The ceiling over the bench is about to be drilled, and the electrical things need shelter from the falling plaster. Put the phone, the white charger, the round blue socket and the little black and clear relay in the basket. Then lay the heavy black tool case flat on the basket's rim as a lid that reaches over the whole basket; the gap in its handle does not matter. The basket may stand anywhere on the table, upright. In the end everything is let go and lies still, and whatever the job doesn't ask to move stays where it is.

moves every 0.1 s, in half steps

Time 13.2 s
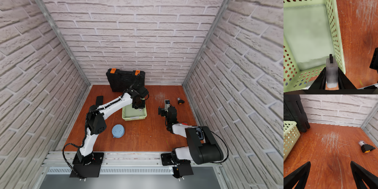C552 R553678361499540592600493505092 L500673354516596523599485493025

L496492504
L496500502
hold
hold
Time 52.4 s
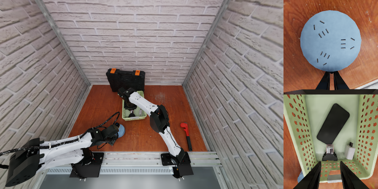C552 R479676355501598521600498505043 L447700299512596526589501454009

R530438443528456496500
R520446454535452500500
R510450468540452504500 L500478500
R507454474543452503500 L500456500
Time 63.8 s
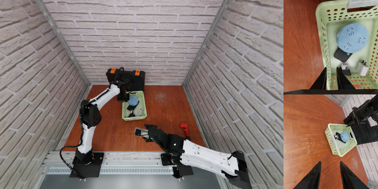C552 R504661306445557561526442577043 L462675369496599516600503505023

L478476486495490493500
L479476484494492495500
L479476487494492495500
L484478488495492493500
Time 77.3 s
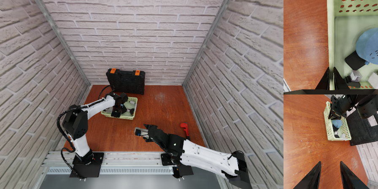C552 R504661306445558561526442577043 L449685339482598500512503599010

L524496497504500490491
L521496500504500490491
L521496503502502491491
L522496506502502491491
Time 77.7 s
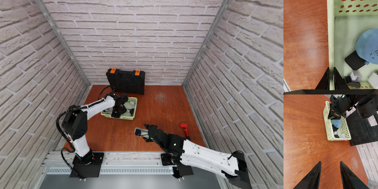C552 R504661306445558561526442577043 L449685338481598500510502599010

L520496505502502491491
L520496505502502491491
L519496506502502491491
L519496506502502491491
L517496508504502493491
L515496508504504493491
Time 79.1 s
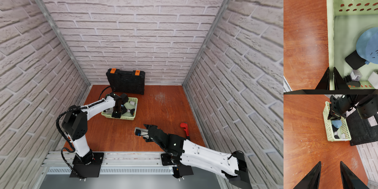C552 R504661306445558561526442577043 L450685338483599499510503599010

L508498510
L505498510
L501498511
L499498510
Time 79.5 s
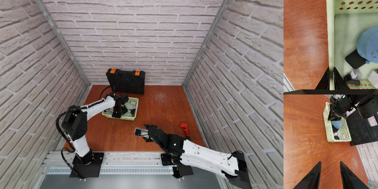C552 R504661306445558561526442577043 L452685337486599499512503599010

L496498510
L495498509504498504491
L495498509504498504491
L495498509
L495498509
L495498509
R500500500500500500460 L495498509504498504540
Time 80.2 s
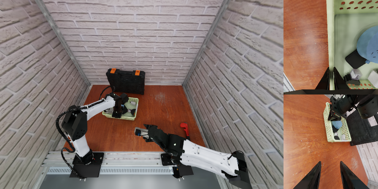C552 R504661306445558561526442577033 L452685338487599499512503599015

R500500500499500499460 L495498509504498504540
R500500500500500500479 L492498506504496504529
L482500500500494508500
L477500496499492510500
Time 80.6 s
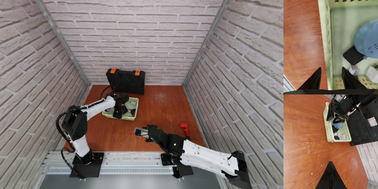C552 R504661306445558561526442577000 L454684339490599501514500599049

L477500496499494510500
R509508511507496495500 L481472494499494510500
R518516522515494492500 L485444492499496507500
R524522527522490490500 L490418502502496504500
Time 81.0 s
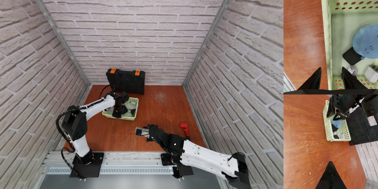C552 R506663308447557562524439576000 L453680339487599501513500599049

R524522530526486489500 L490404508504496504500
R516514528526484492500 L490408505504498504500
R516512530529482491500 L490424523512498505500
R514514532532480491500 L489442542520496505500
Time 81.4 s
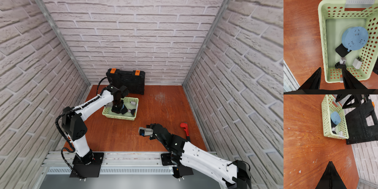C552 R512668313448554566517430570000 L455667344488599508513494599049

R514514532532480491500 L492456554524496506500
R502512531536480490500 L494462570529496504500
R490510532539480489500 L496466582531494504500
R485506529538482491500 L497472587531494504500
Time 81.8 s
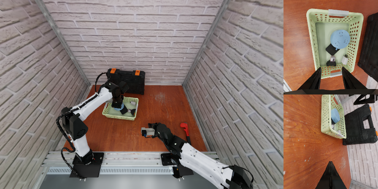C552 R515674318448548570508421560000 L455660353487597522511480597049

R470506530539488489500 L501472592534494504500
R456500533542492489500 L502468596538496502500
R452494532542496492500 L502468593538496502500
R442488534545504495500 L504464598538498502500
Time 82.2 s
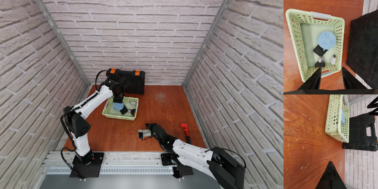C552 R509682320448547572494415552000 L456655364486592536509465593049

R434480535548510497500 L504462603541498502500
R431470535547512502500 L504464600538498502500
R433460539547516505500 L504462600541498502500
R431446543549518512500 L505458605541498502500
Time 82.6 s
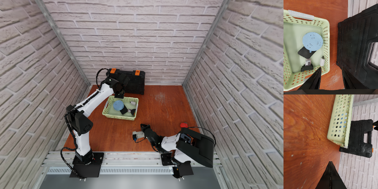C552 R499687323453540578485409538000 L457650376485585551508450586049

R437452537542518511500 L505458602541498502500
R448464531537516507500 L505454605543498501500
R457468526533516505500 L504452606544496502500
R463476520527514503500 L504452603541496502500
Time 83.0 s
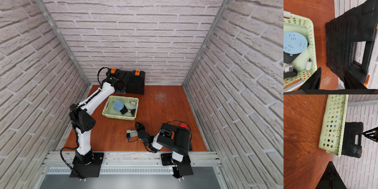C552 R489686326456528586487404524000 L459645389484575564508436576049

R470482516523512502500 L505450605544496502500
R475484513521510500500 L504448606544498502500
R479490511517510499500 L504450600544498502500
R489492506513508501500 L502448596543498501500
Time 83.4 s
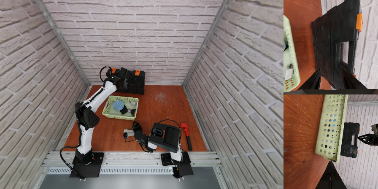C552 R485686328459522589486403518000 L460641400483565575507425566049

R496488504509506502500 L502452585538496499500
R502490504507504501500 L502454575535498500500
R501492501 L501458565531498501500
R501494501 L498466552526498501500
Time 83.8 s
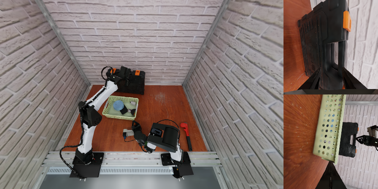C552 R484685328460519590487402515000 L461636410483553583507417555049

L498468547521498500500
L497472543520498499500
L496474540520498499500
L495478539518498500500
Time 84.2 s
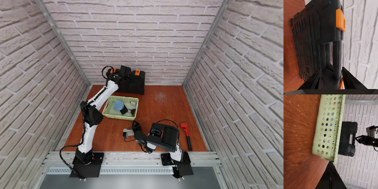C552 R485684329461518590487402514000 L462634413483549585507414551049

L496476540518498500500
L496476540518498500500
L496480534517498499500
L494482527514498499500
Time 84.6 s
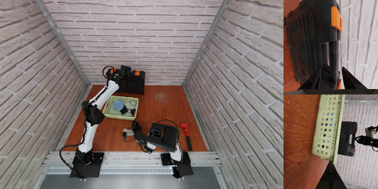C552 R485684329461518590487402514000 L462633416482546587507412548049

L494484522511498499500
L494486522511498499500
L495488520508498500500
L495488520508498500500
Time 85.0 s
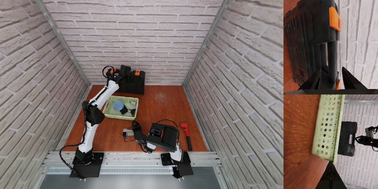C552 R485684329461518590487402514000 L462632417482544588507411546049

L495490517508498500500
L495494509
L499496504
hold
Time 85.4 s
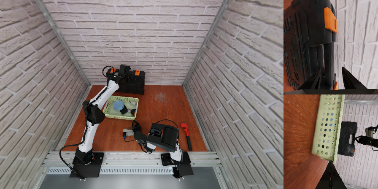C552 R485684329461518590487402514000 L461630419481541589506410543049

L501504499
L500504497
hold
hold
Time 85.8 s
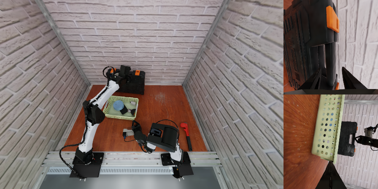C552 R485684329461518590487402514000 L461632419481542589507410544049

L500494497
L500490497
L500490497
L500490497
R485508508501506501500 L493498510504502498500
R471514514506514503500 L484504523507500498500
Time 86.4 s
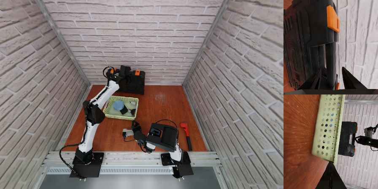C552 R483685329462517591487402513000 L461633420481542589507410543049

R467514522507518504500 L481512539511502497500
R477508522509518505500 L481508545514502496500
R491498522509516505500 L490510544514504496500
R501494520506512505500 L502514540513504498500
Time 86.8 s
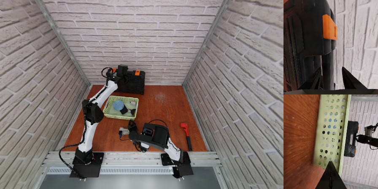C552 R477688332467514593489401511000 L456632424480536591505408538049

R504494517503508503500 L511526539510506498500
R507494517501506501500 L511532539508506497500
R507496517503506500500 L509534541508506497500
R506498514 L509534535506506497500
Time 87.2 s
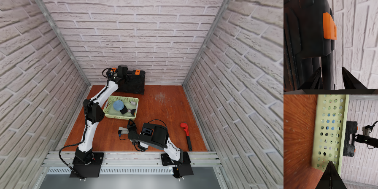C552 R476687333468513594490401511000 L456633427480533592506406535049

R508500512 L507530534506504497500
R509498511 L506520532508504497500
R509498511 L506514529508504497500
R510498509 L508510524507506498500
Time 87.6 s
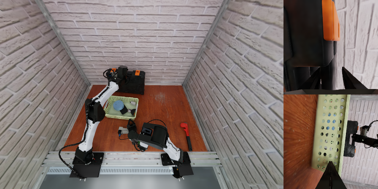C552 R476688333468513594490401510000 L456635430480531593505406532049

R510498509 L510510519504506498500
R507498507 L511508515503506497500
R504498504 L509512514
L509512514
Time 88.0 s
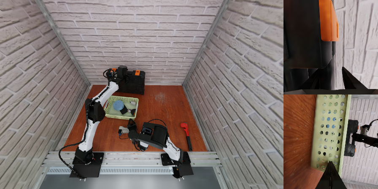C552 R477688334469513594489401510000 L456635431481529594505405531049

L508514512
L508514510
L506510505
L503504503
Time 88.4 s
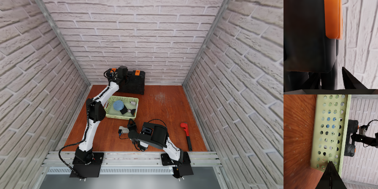C552 R477688334469513594489401510000 L457637432483530594505405531049

hold
L500496500
L500496500
hold
